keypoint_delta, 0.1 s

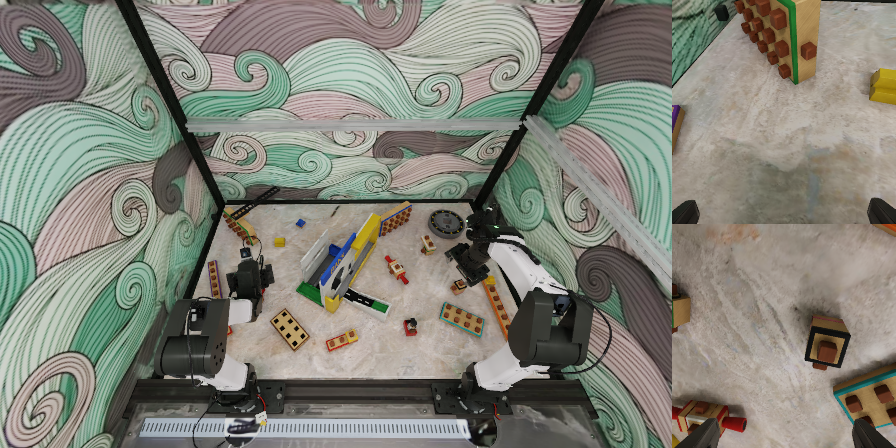R 383 757 441, -1 98 19, 46 17 -87, 76. L -305 816 484, -31 52 80, 95 9 31, 95. Camera 876, -1 76 65, 100 1 0

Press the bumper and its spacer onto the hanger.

R519504507515516468493491465 L500500500504500501496500499
